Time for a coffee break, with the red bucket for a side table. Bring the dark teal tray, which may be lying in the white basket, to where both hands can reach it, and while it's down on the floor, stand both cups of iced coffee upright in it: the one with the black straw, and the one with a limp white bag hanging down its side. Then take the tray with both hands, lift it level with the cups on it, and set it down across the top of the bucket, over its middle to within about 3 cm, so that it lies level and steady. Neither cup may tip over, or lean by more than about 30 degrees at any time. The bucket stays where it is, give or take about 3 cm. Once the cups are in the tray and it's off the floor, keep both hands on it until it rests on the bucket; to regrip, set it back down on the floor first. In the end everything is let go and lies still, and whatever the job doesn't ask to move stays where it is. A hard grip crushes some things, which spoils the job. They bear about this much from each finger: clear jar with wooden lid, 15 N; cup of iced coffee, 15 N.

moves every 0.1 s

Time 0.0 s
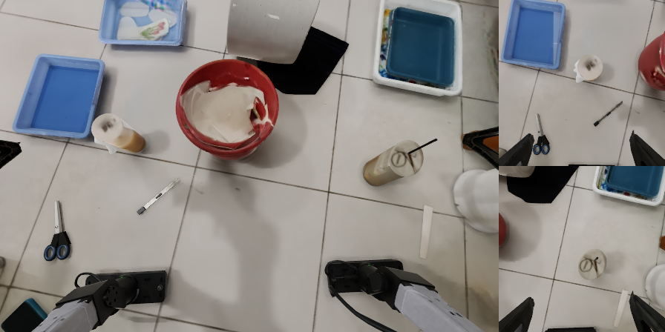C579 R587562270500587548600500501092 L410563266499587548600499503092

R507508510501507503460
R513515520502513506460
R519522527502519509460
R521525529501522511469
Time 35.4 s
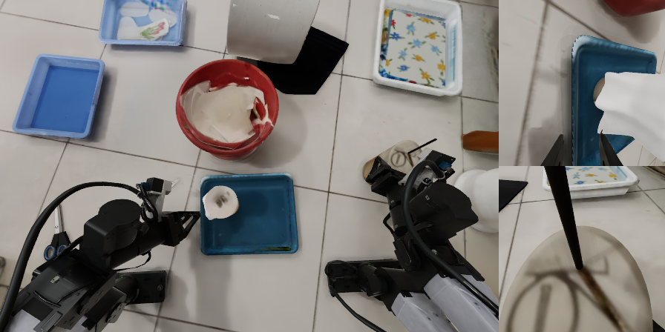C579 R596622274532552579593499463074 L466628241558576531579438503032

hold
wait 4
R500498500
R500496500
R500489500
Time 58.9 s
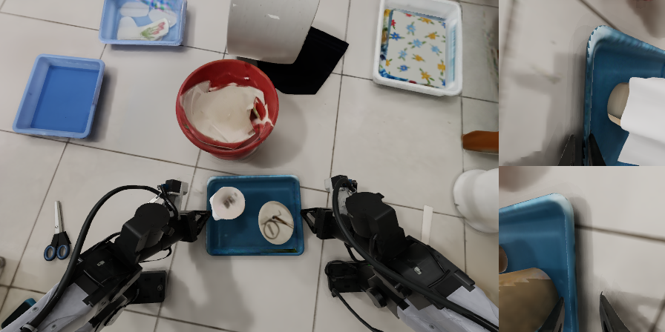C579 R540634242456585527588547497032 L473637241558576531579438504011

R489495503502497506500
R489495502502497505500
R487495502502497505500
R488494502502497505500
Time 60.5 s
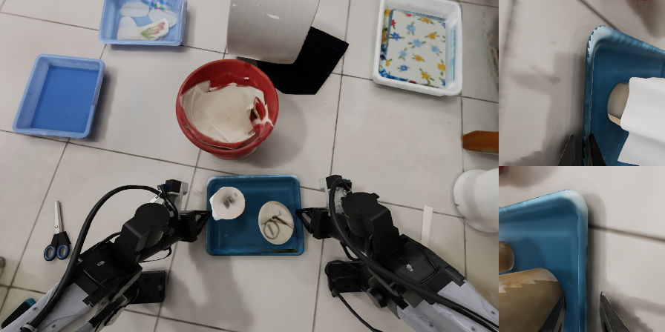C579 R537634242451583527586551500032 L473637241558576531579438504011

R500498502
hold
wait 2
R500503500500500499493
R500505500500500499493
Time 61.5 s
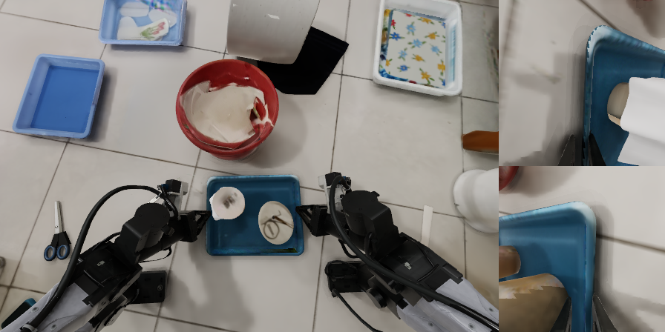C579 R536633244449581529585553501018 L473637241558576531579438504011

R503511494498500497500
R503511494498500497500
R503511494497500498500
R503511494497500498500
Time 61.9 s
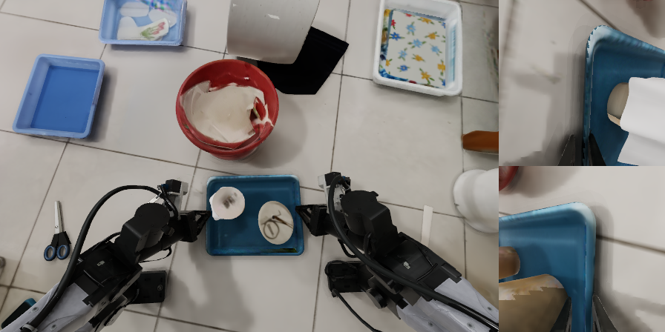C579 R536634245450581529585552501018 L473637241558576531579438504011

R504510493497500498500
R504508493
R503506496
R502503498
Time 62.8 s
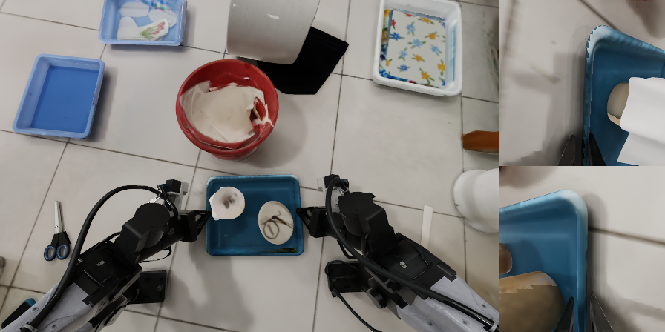C579 R536636243451582527586551500012 L473637241558576531579438504011

R500502500500500500495 L505500500
R499503501 L507500500
R499503501 L505500501
L504499502
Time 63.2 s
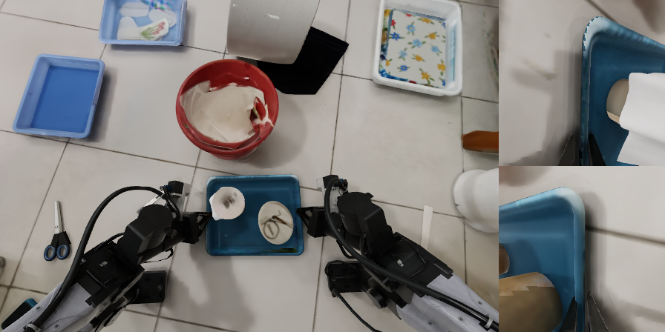C579 R536637243451583527586551500008 L474637240558576530579439503011

R499500501501500500492 L503499503500499499489
R499499501501500500492 L503499503500499499489
L502500502
L502500502
L502500502
L502500502
L502499502
L502499502
L502499502
L502500502
L502500502
L502500502
L502500502
L502500502
L502499502
R500498500 L501498501
R501497500 L500496501
R501492501 L500492501
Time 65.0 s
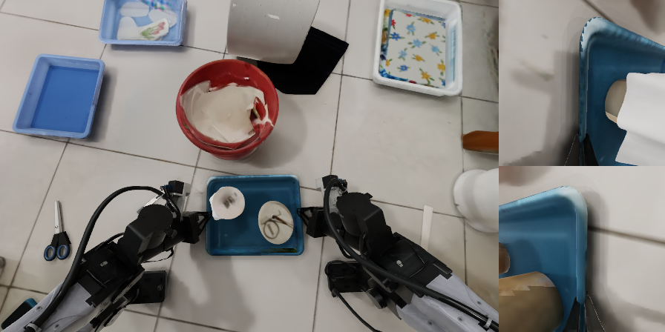C579 R536637242450582527586551500003 L474637240558576530579438503002

R501488501 L500488501
R500482502 L500482502
R499475506 L499478505
R499478510504500500497 L500480507504498499499
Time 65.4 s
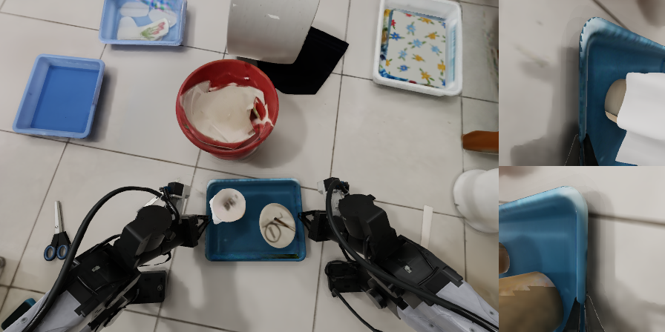C579 R536635240450583523586552498003 L474634238558577526579439505002

R499483512506500500497 L500485510505498500499
R499487511506500500497 L500489510505498500499
R500487511505500500497 L500489510505498500499
R500487511505500500497 L500490510505498500499
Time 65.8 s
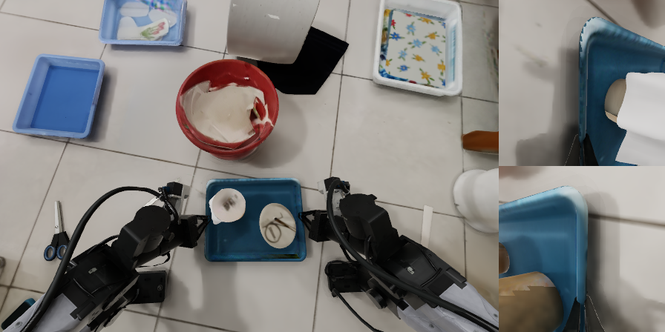C579 R536634240450583523586552498003 L474633238558577526579439505002

R499487511505500500497 L500490510505498500499
R499489510505500500497 L500491509504498500499
R499491508504500500497 L500493508504499500499
R499494505 L500496505
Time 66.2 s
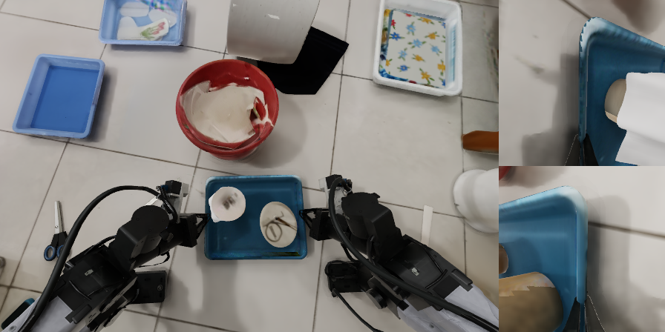C579 R536632242451583526586551500003 L474631240558576529579439503002

R499496503 L500498503
R499497502 L500499502
R499498501
R499498501
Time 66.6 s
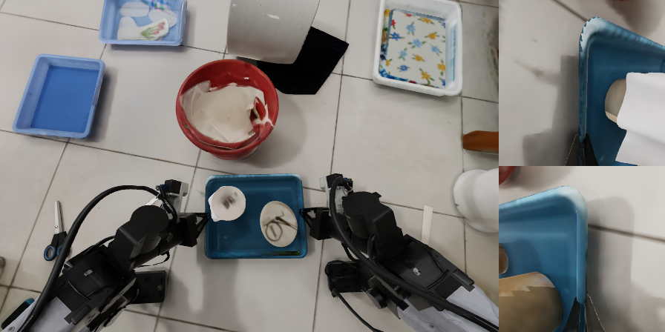C579 R536631243451583527586550501003 L474631240558576530579439502002

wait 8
R499490499 L499491500
R499480499 L499481500
R499464500 L499465500
R498455501 L499456501
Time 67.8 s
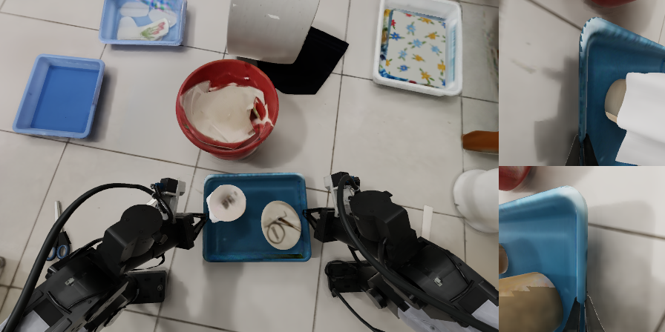C579 R536623242452584526587550500003 L474623240558576529579438503002

R498446502 L499447502
R498442503 L499443502
R496441510 L498441509
R494442516 L496442516
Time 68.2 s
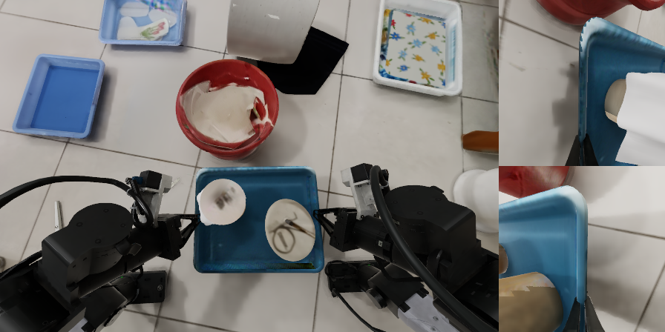C579 R536602244452583527587550501003 L474602242559575530579438502002

R490453531 L492453530
R487464541 L490464541
R486481544 L489482543
R486493542 L490493541
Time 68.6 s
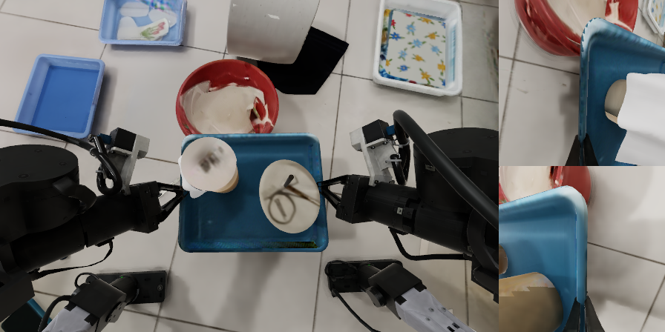C579 R533590258452583529587550501003 L471589256558575532578438502002

R487499537497499501497 L491500537497501500499
R486502538 L490501537
R486502539 L489502538
R485503539 L489502538
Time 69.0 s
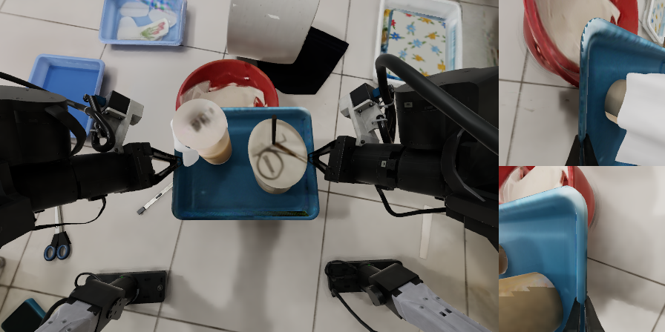C579 R529589271452583528587550501003 L467589269559575531578438503002

R486503539 L490503538
R486503539 L490503539
R486504539 L490503539
R485504539 L490504539
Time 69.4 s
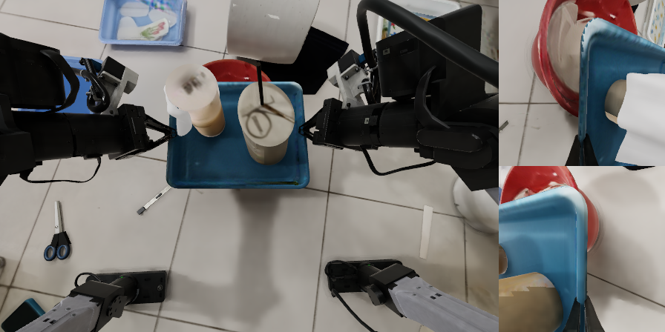C579 R526589285452583528587549501003 L464589283559575531578438503002

R485504540 L490504539
R486504539 L490504538
R487510535498499502497 L492510535
R488514530 L493514531
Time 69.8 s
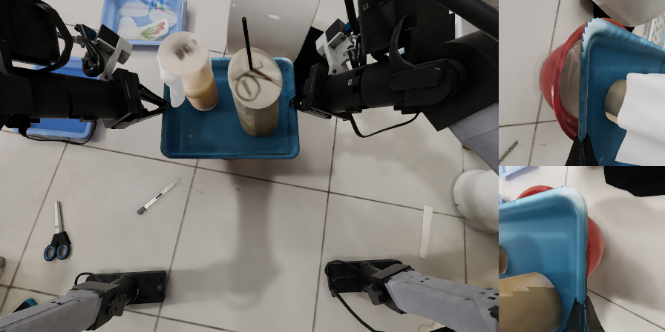C579 R522590299452583529587550501003 L460589297558575532578438502002

R490516525497500502497 L494516525497501499499
R490514522498499502497 L495514521
R492509513 L497509513
R494511507 L499511506
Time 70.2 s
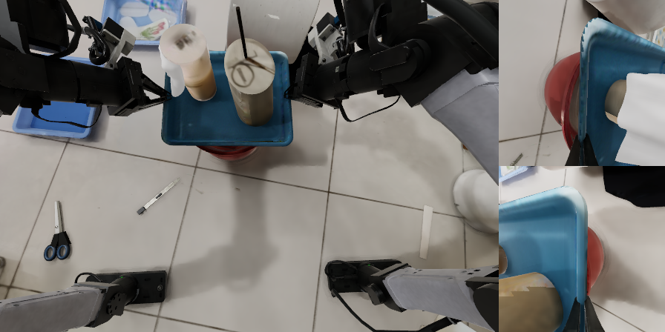C579 R521593305452583528587549500003 L458592303558575531578438503002

R495514503 L500513502
R495517503 L499517502
R496521500496499502497 L500521499496500499499
R496524497495499501497 L501525497494501499499
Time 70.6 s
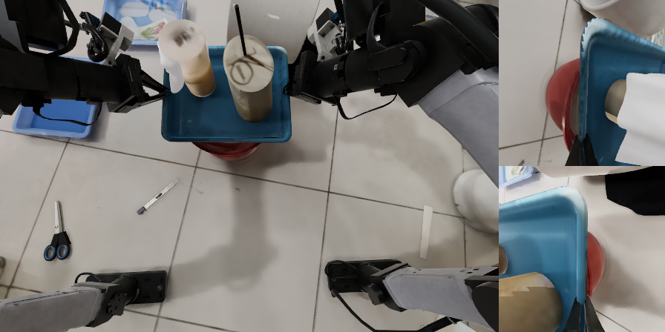C579 R520593307452582531587550502003 L458592305558574534579438500002

R497526496494499501497 L501527496494501499499
R497527496494499501497 L501527495494501499499
R497526495494499501497 L501526495494501499499
R497523495494499501497 L501523495494500499499
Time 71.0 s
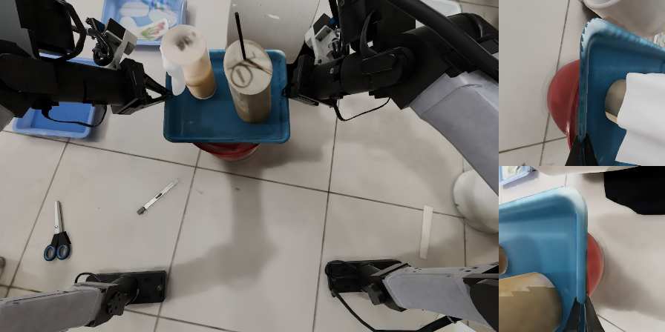C579 R520596308452582531587550502003 L458595305558574534579438500002

R497520495495499501497 L502520494494500499499
R497518495495499502497 L501519494494500499499
R497518494495499502497 L501517494494501499499
R497517494495499501497 L502517494494501499499
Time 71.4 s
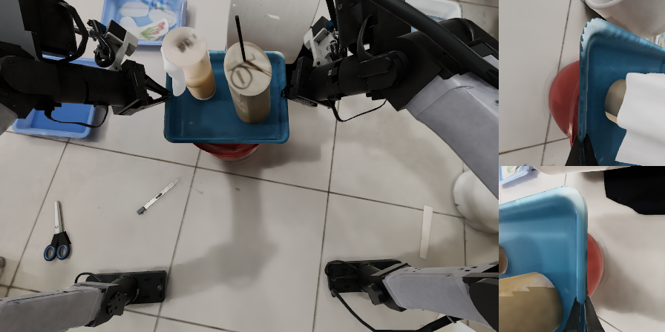C579 R520597308452582530586550502003 L458596305558575534579439501002

R498514494495500501497 L502516494494501498499
R498511495496499501497 L502513494495500498499
R498506497 L502508496497500499499
R498504497 L502505497
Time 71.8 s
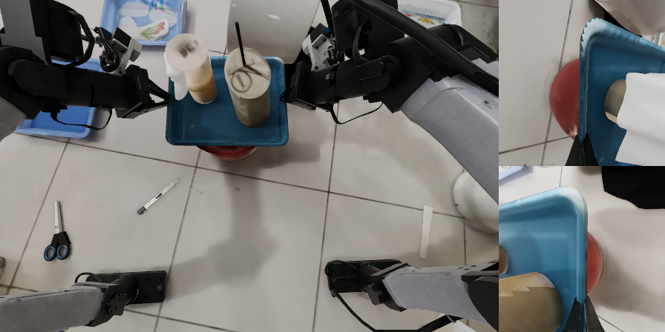C579 R520599307452583529586550501003 L458599305558575532579438502002

R498504497 L502505497
R498504498 L502505497
R498504498 L501504497
R498503498 L501504497
R498503498 L501504497
R498503498 L501504497
R498503498 L502504497
R498503498 L501504497
R498503498 L501504497
R499503498 L501504497
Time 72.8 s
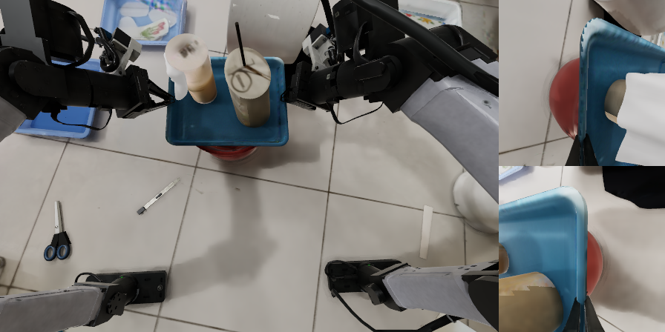C579 R520600307451582528586551501003 L458599305559575532578438502001

R500503499 L501504497
R500503499 L501504497
R500503499 L501504497
R500502499 L501504497
R500502499 L501504497
R500502499 L501504497
R501500500499500499514 L500501499498500500515
R501498500499500499513 L500498500498500500515
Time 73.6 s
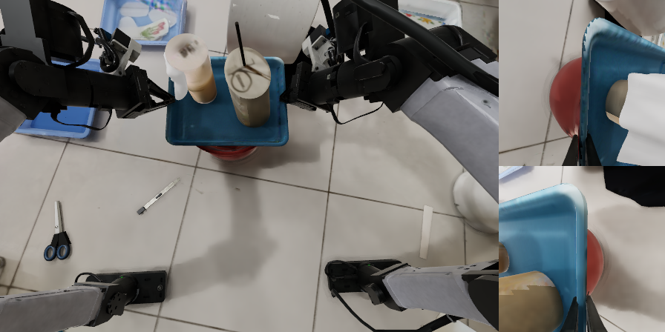C579 R520601306450582526585552500011 L457599304558575531578438504010

R502494502500501499521 L499494500498501500522
R505485506504502498512 L499488503501502500513
R509478508506502498515 L497480506504502500515
R512473510507502498510 L496475507506503499510
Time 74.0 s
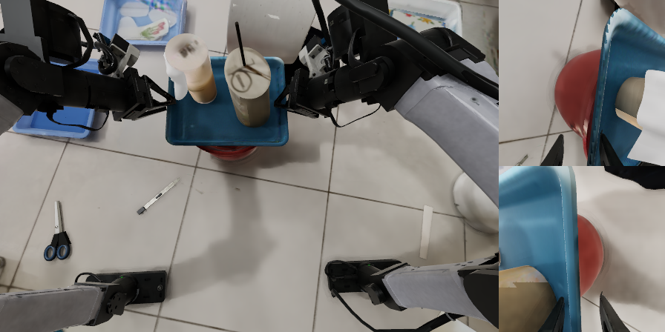C579 R519603303449584520585552497034 L455600303557578528579439509034

R516464513508502498506 L492469506506503499506
R521456515510502498500 L490465506506504499500
R529440517511501498500 L485448507507505499500
R534427516511501498500 L481435507508506499500
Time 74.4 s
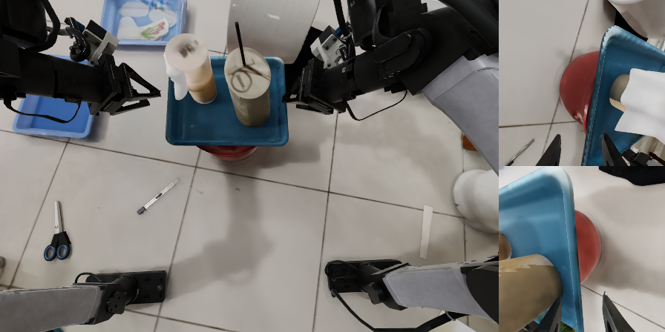C579 R525593303449585517585552494038 L449591303555579526579440513038

R525438518513500498500 L489447508510506498500
R515461517514500498500 L499467509511507498500
R508483511510499497500 L507485503506507498500
R508489509507500496500 L508489502505506498500
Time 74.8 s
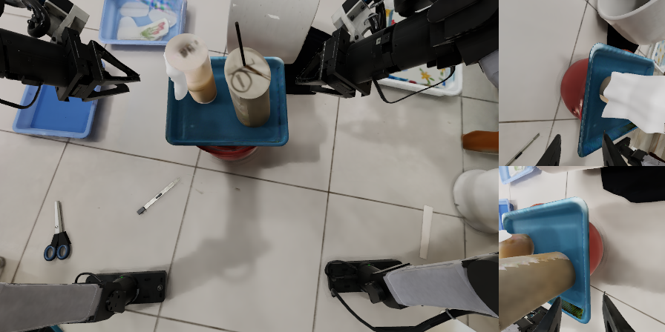C579 R527584305448583521584554497038 L445583304555578529579440511038

R508488509507500496500 L508487502506506498500
R509487509508501496500 L509486502506506497500
R509487508508501496500 L507488502505505498500
R508490506506501497500 L505492501503503498500
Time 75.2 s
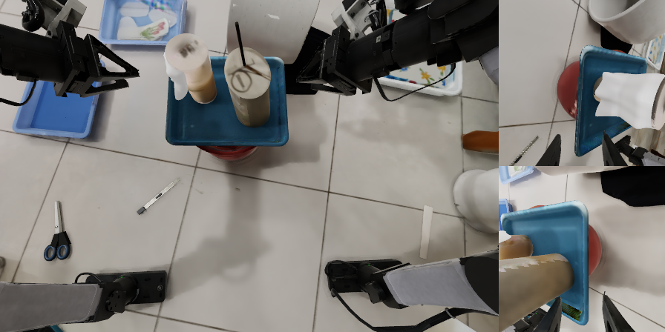C579 R528583306449583523585552499038 L446580305557576531579439505038

R507490504505501498500 L503497500
R504492502504501499500 L502500499
R502493500
R501493499
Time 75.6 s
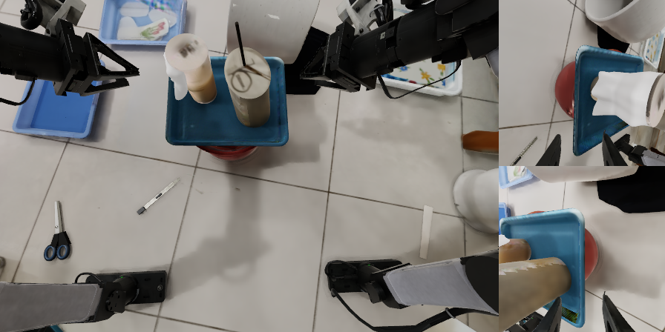C579 R530583307451583525586551500038 L446580305558575531578438504038

R500494498
R500494498
R500496498
hold
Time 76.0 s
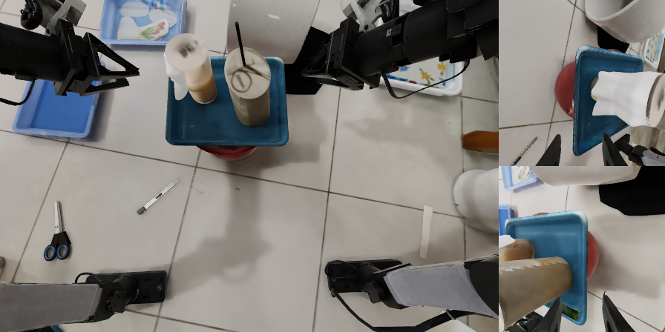C579 R530580307451582528586551501038 L446580305558575531578438504038

R499502499
R499503499
R499503499
R499503499
R499503499
R499503499
R500503499
R500503499
R499502500
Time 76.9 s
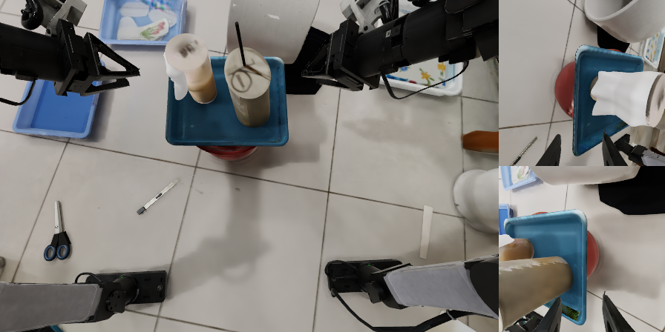C579 R530581307451583527586551501038 L447580305558575531578438504038

hold
hold
hold
hold
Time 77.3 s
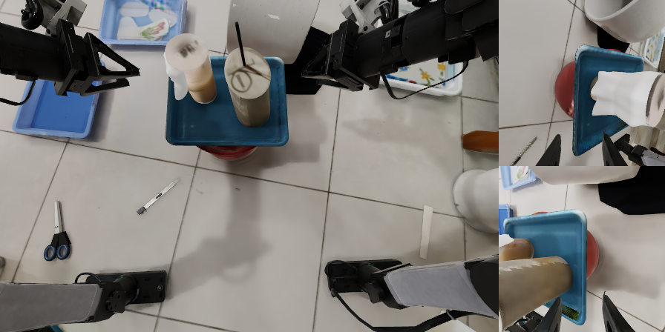C579 R530581307451583527586551501038 L447580305558575531578438504038

hold
hold
hold
hold
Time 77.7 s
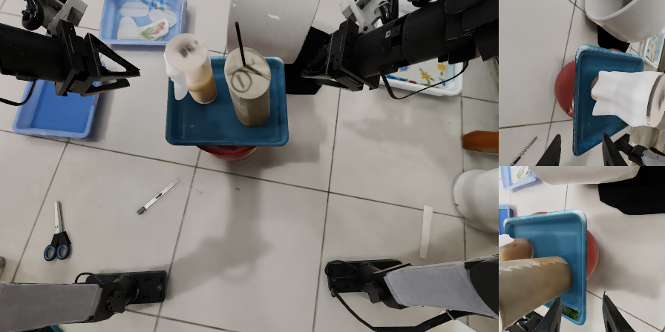C579 R530581307451583527586551501038 L447580305558575530578438504038

hold
hold
hold
hold
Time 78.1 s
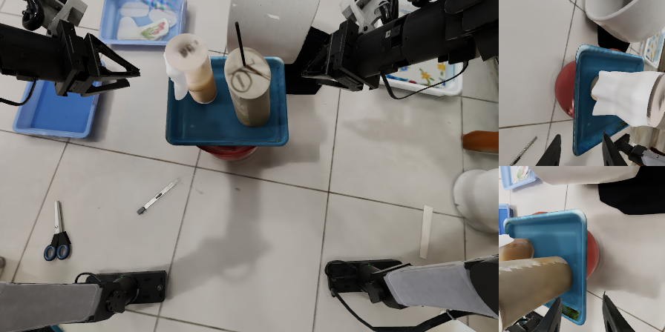C579 R530581307451583527586551501038 L447580305558575530578438504038

done
